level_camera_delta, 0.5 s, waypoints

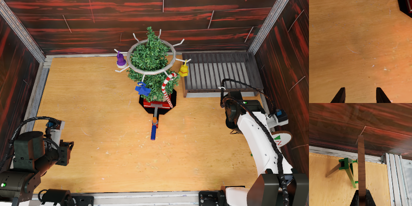R 388 728 234, 78 61 -8, 10 -25 -96, 8. L -324 716 209, 10 76 64, 99 0 -16, 36. Camera 924, -1 89 46, 100 2 0

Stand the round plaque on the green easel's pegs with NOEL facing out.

R515530497498488498492 L500500500
